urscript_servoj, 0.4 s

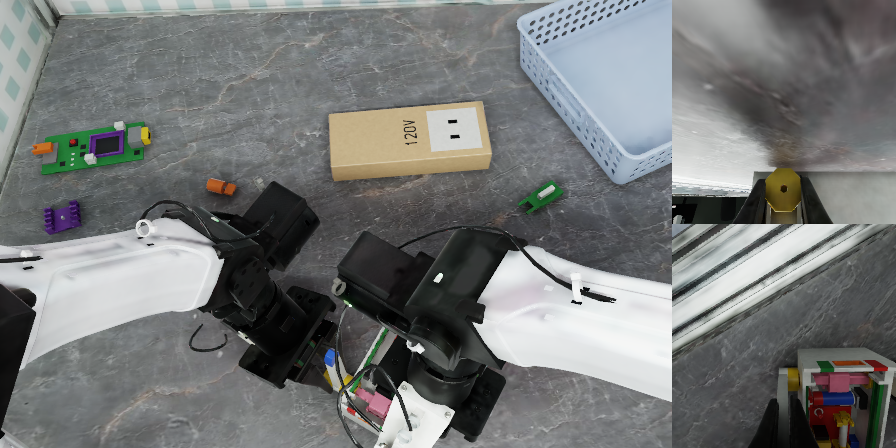R joints 59 102 69 -58 -15 -93, 125 -18 68, -23 12 -97, 48 88 -1, 8. L joints -34 98 48 -37 31 -94, 179 85 26, -25 -46 -85, 88 -48 0, 23. Camera -1 5 713, 47 11 -88, 6 -99 -9
servoj([1.0324, 1.7801, 1.2027, -1.0086, -0.2564, -1.6216]) # right
rq_move(234) # right
servoj([-0.5852, 1.7127, 0.8334, -0.6521, 0.5409, -1.6394]) # left
rq_move(191) # left

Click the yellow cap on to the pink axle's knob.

servoj([1.0325, 1.7800, 1.2027, -1.0079, -0.2564, -1.6225]) # right
rq_move(255) # right
servoj([-0.5883, 1.7128, 0.8300, -0.6539, 0.5384, -1.6333]) # left
rq_move(152) # left
